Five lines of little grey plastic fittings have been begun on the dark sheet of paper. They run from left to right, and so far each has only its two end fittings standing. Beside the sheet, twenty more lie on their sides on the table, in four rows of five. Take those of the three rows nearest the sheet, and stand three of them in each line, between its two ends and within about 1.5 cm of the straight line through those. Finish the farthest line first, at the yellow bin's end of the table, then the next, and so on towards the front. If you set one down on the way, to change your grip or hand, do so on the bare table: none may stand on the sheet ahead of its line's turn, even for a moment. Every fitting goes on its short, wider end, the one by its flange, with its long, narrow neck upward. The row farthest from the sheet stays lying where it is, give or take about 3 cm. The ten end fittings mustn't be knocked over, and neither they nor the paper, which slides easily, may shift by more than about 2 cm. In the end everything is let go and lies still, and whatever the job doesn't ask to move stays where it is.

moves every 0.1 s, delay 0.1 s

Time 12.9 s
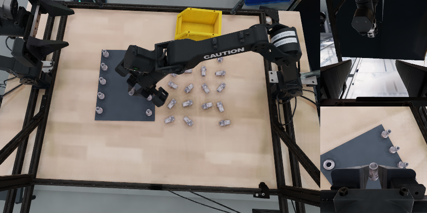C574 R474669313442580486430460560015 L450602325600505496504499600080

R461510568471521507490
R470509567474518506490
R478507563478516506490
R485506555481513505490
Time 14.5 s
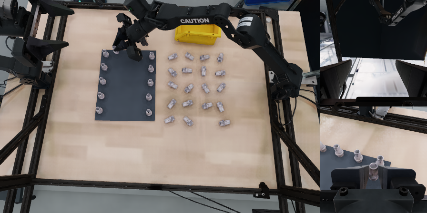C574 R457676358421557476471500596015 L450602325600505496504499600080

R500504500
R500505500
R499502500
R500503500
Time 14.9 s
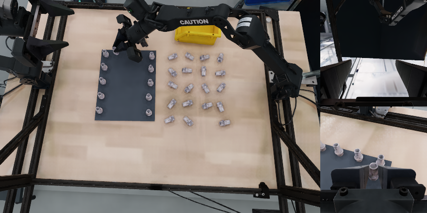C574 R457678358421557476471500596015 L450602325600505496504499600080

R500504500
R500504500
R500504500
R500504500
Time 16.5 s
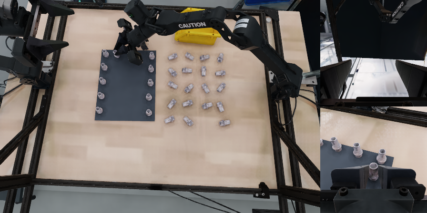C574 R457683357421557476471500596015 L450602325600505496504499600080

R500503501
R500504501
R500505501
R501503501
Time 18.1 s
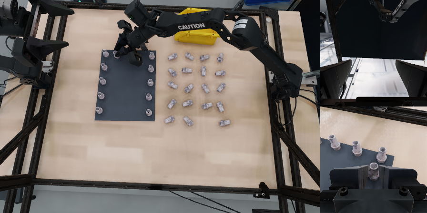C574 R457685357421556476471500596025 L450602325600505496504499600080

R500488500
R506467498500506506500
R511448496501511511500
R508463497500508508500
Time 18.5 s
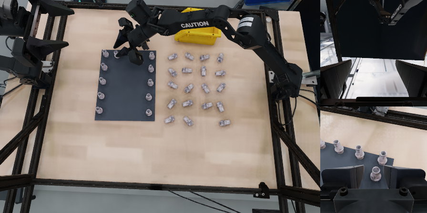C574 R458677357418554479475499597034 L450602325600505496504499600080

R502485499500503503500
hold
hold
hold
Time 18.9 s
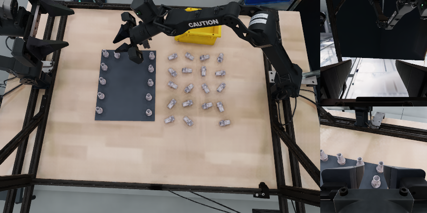C574 R459670356415550484480497598034 L450602325600505496504499600080

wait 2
R502499498
R507498494500499499500
R513496486499499497500
R520494479499498495500
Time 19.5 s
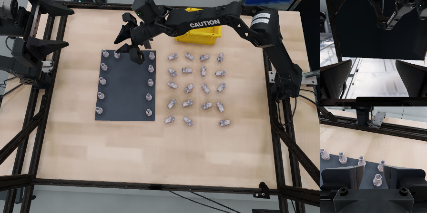C574 R461670354415551484480497598034 L450602325600505496504499600080

R527494473498498494500
R535494468498497493500
R543495465498497492500
R550497462498496491500
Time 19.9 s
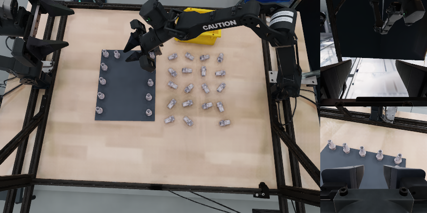C574 R472667343421557480476501597034 L450602325600505496504499600080

R557501461498496490500
R563504462498496489500
R567508464499496489500
R570512466499496489500
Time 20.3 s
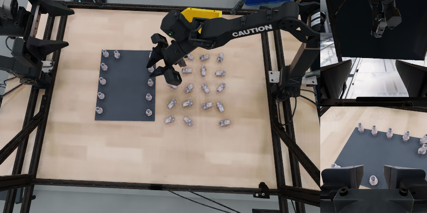C574 R495666327430567473471508595034 L450602325600505496504499600080

R571516469499496489500
R571519472500496490500
R568521476500496491500
R563523481500497491500
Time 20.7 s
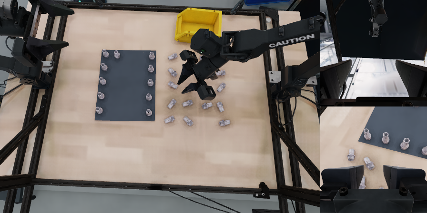C574 R523671313442575469467513593034 L450602325600505496504499600080

R557523485500497492500
R549521489501498493500
R540518491501498494500
R529513494500499496500
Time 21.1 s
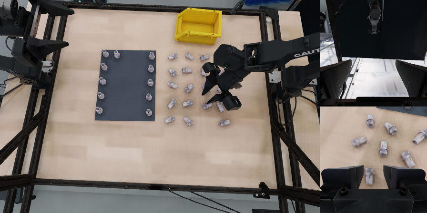C574 R545679307451581467465516592034 L450602325600505496504499600080

R517508497
R507503499
R502501500
hold
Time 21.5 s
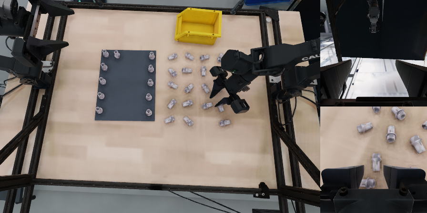C574 R551682306454582467464517592034 L450602325600505496504499600080

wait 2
R499505500
R498510499500499499500
R497513499
R497513499
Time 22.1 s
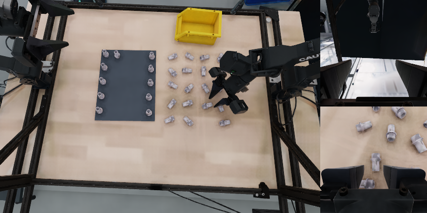C574 R551684306454582467464517592034 L450602325600505496504499600080

R499514499
R499514499
R499509500500500500473
R500504500500500500473
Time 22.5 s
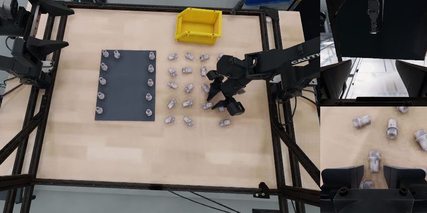C574 R550689305454582466464517592029 L450602325600505496504499600080

R501495500500500500483
R501489500500500500493
R489471506499492500493
R477456513498483501493
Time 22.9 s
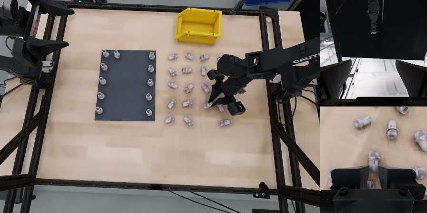C574 R549687306455582466463518591015 L450602325600505496504499600080

R471447517498479503490
R473449516498479502490
R484470509499488500490
R495490503499496500490
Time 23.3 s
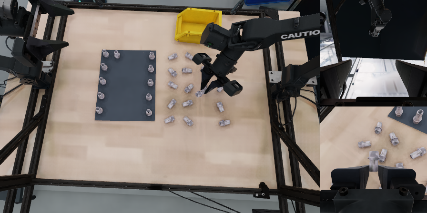C574 R539668312463580452440519578015 L450602325600505496504499600080

hold
hold
hold
hold
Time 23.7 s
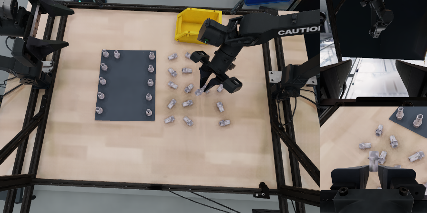C574 R539667312465580451440521577015 L450602325600505496504499600080

R497500502502499501490
R489500506506497503490
R479501512512494505490
R469502520518491507490
R460503526523488509490
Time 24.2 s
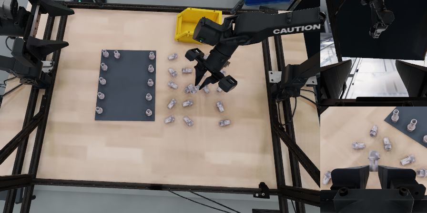C574 R533667315464583458434510575015 L450602325600505496504499600080

R452503531527486509490
R446503534531484509490
R442503537534484508490
R441504538536483507490
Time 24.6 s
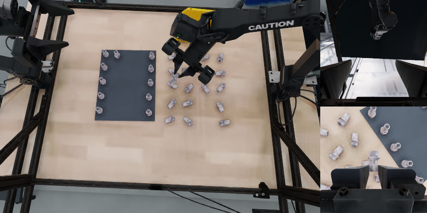C574 R514669328461591483420476556015 L450602325600505496504499600080

R441503537536482505490
R443503536537483502490
R446503534536485500490
R451503530535486498490
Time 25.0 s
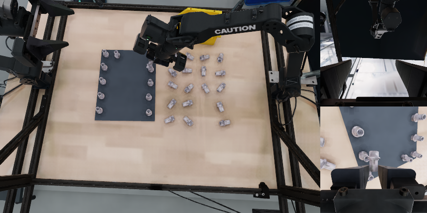C574 R491672343458589518412455515015 L450602325600505496504499600080

R458503527532488496490
R464502523529490496490
R471501518525492495490
R478501514521495496490
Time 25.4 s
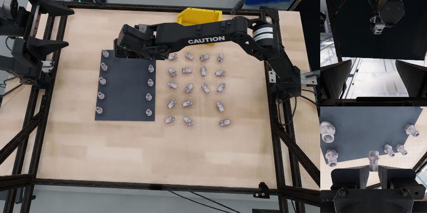C574 R475674354457578546410462481015 L450602325600505496504499600080

R485500510515497497490
R492501506509498497490
R496500502503499499490
hold
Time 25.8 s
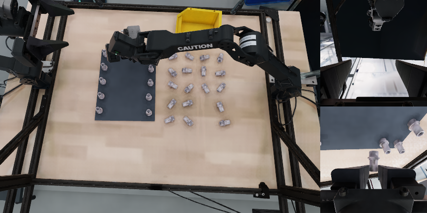C574 R470674357458571557409471470015 L450602325600505496504499600080

hold
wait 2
R500505501508498497490
R500511501516497494490
R500514501520496493490
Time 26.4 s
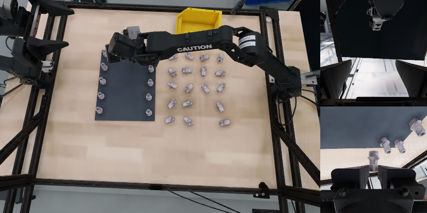C574 R470675358459568561409475467015 L450602325600505496504499600080

R500514501519496493490
R500513502519496493490
R500513502519496493490
R501511502512498496490
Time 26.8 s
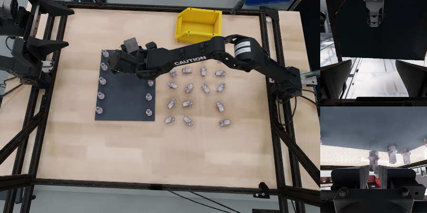C574 R470681358461554574410495456015 L450602325600505496504499600080

R501509500504500499490
R500506500500500500521
R500503500500500500521
R501496501500500500517
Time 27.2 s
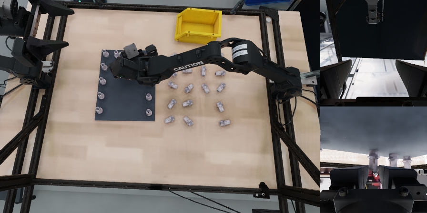C574 R470684358461550577411500454025 L450602325600505496504499600080

R500488501
R513471495499501501500
R526457488498502503500
R533452486497502504500
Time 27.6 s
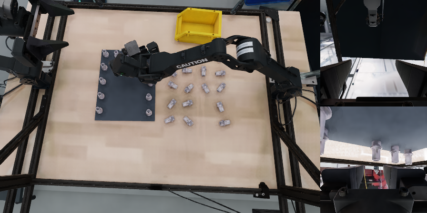C574 R473677357461550577411499455034 L450602325600505496504499600080

R533452485497502504500
R520471492
R507490498
hold
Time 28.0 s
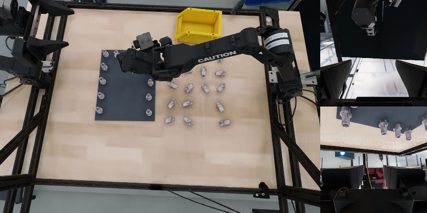C574 R482661351460550576410493457034 L450602325600505496504499600080

hold
hold
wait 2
R503503495499499499500
R512509483498499498500
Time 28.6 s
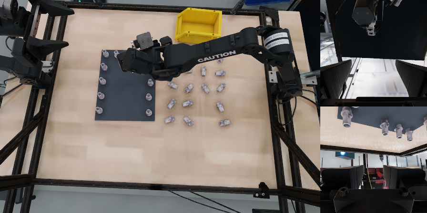C574 R482661352460551577410494457034 L450602325600505496504499600080

R525519466496498495500
R540526454494498493500
R555529450494499491500
R567531451496499490500
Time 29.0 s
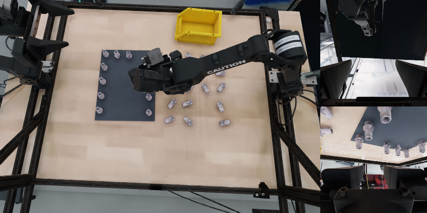C574 R494669337463558572411498455034 L450602325600505496504499600080

R577530457498499489500
R582526466500500490500
R581520477501501491500
R575514488503500492500
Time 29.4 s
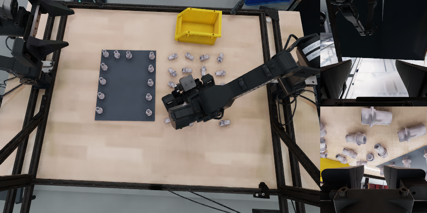C574 R524679320471564571411509455034 L450602325600505496504499600080

R564509497504500494500
R548506500504500496500
R529503502503500498500
R511500501
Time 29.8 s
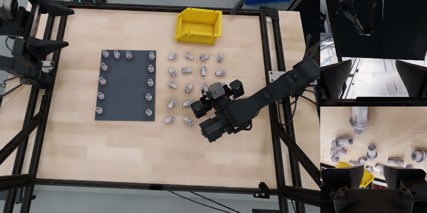C574 R547682318476563574412518456034 L450602325600505496504499600080

hold
hold
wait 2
R499505501
R498510502
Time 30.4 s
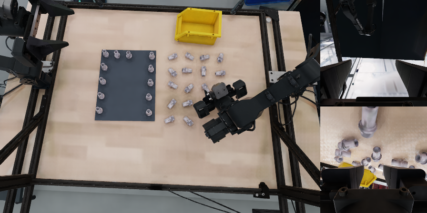C574 R549682318475562574412518456034 L450602325600505496504499600080

R498513502
R499514502
R499514502
R499514502
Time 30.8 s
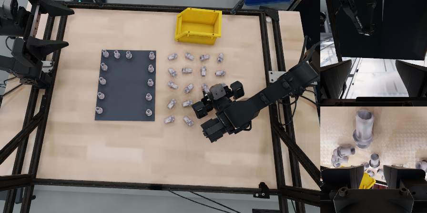C574 R548687319475562574412518456034 L450602325600505496504499600080

R500509500500500500473
R501504500500500500473
R500495500500500500483
R500489500500500500493
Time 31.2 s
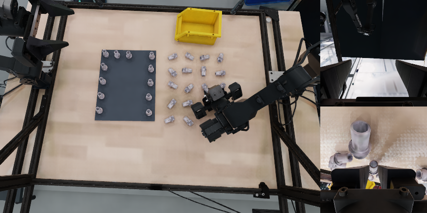C574 R548689319475562574412518456015 L450602325600505496504499600080

R501468500493505504493
R501450500487509507493
R501441500484511509490
R502442500485510509490
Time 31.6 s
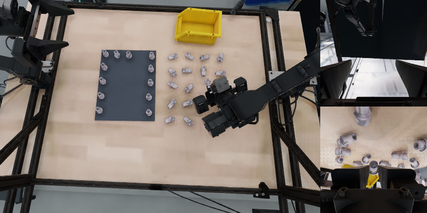C574 R548675319477568569408507462015 L450602325600505496504499600080

R502442500485511509490
R502443500485511509490
R501466500491507506490
R501489500497502502490
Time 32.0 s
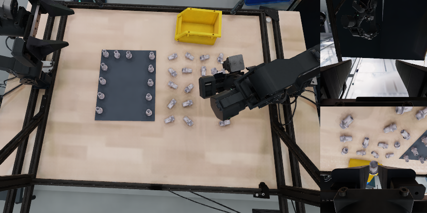C574 R548653319476578559404489476015 L450602325600505496504499600080

hold
hold
hold
hold
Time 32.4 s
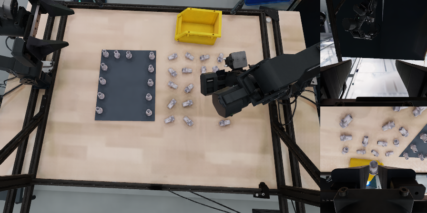C574 R548652319476578558403488477015 L450602325600505496504499600080

R496502500498503501490
R483506499492510505490
R466511499485519511490
R448515501479528517490
R434519508474534521490
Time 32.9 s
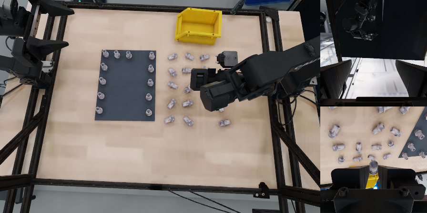C574 R539655319478583551403476497015 L450602325600505496504499600080

R423521518471538524490
R417522531470541525490
R416521543471540526490
R421520552472537526490
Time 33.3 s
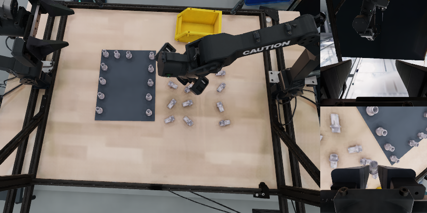C574 R509665329471590532431457558015 L450602325600505496504499600080

R433518557475532524490
R447515556479527520490
R463511547484520515490
R478506529491512509490
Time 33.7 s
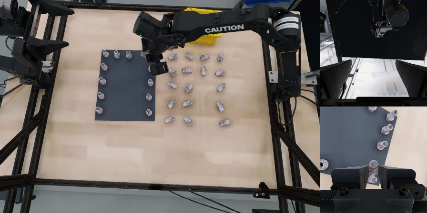C574 R487672350456587522474464590015 L450602325600505496504499600080

R492503511496504504490
R498500502
hold
hold
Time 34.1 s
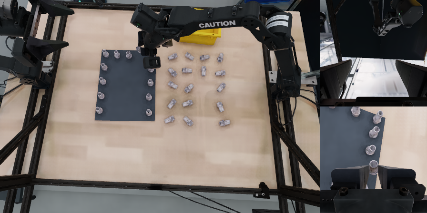C574 R482674357451585520486470594015 L450602325600505496504499600080

hold
hold
R499505500494503505490
R498510500487505509490
R499514499484506511490
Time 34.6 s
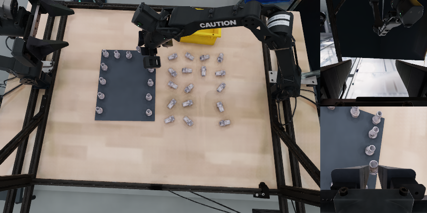C574 R482676357448583518490473596015 L450602325600505496504499600080

R499513499484506512490
R499513499484506512490
R499513499484506512490
R500512499490504507490
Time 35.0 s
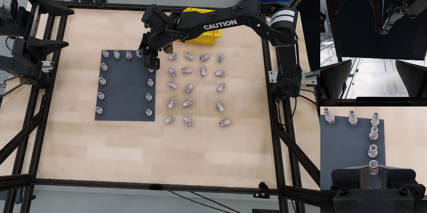C574 R481681357435576506502494600015 L450602325600505496504499600080

R500509499496501502490
R500505500500500500522
R500504500500500500522
R500496499500500500517
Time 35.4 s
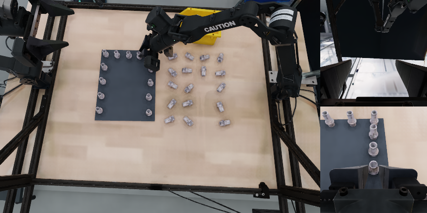C574 R481684357432573503505500600025 L450602325600505496504499600080

R500489499
R515482495500500503500
R529478492500500506500
R521487495500500505500
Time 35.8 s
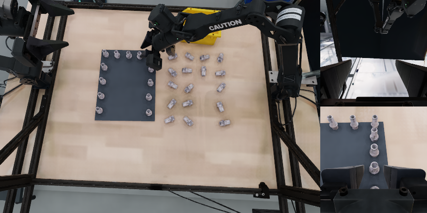C574 R485679356430571504505500600035 L450602325600505496504499600080

R507496499
hold
hold
hold
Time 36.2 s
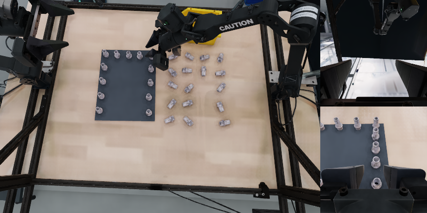C574 R488676355427569504505500600035 L450602325600505496504499600080

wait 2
R506500498500500498500
R522501495500499496500
R542503490500498493500
R560508485500498491500
R570510481501497489500
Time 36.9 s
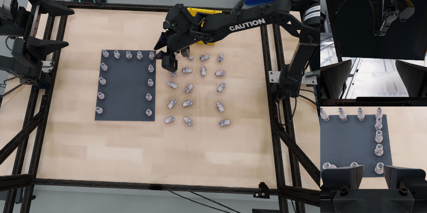C574 R500677352432573502504500600035 L450602325600505496504499600080

R574515480500497489500
R569516481500497490500
R557516484500498492500
R535510489500498495500
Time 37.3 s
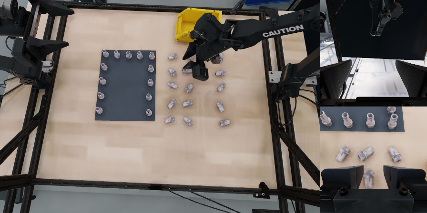C574 R527681343443582499500501600035 L450602325600505496504499600080

R515504496
R503500499
hold
hold
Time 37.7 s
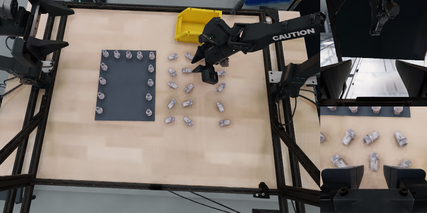C574 R534682341445584499498501600035 L450602325600505496504499600080

hold
R498505500
R497510500
R497514500
R498514500
R498514500
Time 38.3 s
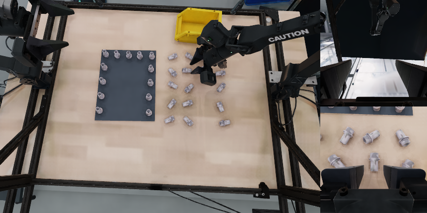C574 R533686341445583499498500600035 L450602325600505496504499600080

R499514500
R500510500500500499472
R500505500500500500472
R500495500500501500483
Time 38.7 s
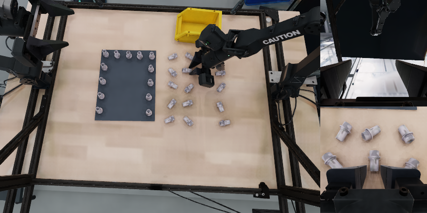C574 R532690341445584498498501600019 L450602325600505496504499600080

R500489499500500500494
R484473499504493499494
R467462498508485498493
R474472499506488500490
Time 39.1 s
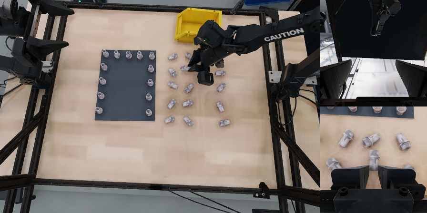C574 R528683341446584498493498600015 L450602325600505496504499600080

R492492500502496500490
R501502500
hold
hold
